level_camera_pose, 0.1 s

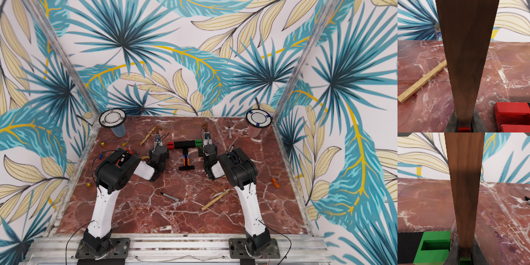R 60 872 633, -7 26 96, 100 -4 8, 14. L -206 872 607, -17 31 94, 99 6 16, 14. Camera 911, 2 78 63, 100 -2 0
R515718408493526596600496508014 L448718402483531594599506516014

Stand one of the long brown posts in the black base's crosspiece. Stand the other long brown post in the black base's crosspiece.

R514715410494521598600498506000 L452716403484527595599503516000
